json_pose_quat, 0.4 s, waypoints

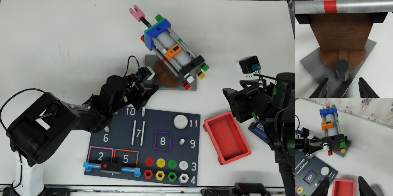R 268 -247 271, 69 34 -64, 44 -90 0, 44. L 372 -38 45, 57 -72 -40, -78 -62 0, 45. Camera -23 -23 990, 34 0 -94, 1 -100 1
{"right": {"position": [0.268, -0.247, 0.271], "rotation": [0.098, -0.882, -0.202, -0.414], "gripper": 0.044}, "left": {"position": [0.372, -0.038, 0.045], "rotation": [0.240, 0.753, -0.364, 0.493], "gripper": 0.045}}

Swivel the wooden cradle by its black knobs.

{"right": {"rotation": [0.097, -0.882, -0.203, -0.414], "gripper": 0.045}, "left": {"position": [0.386, -0.052, 0.058], "rotation": [0.240, 0.751, -0.358, 0.500], "gripper": 0.044}}
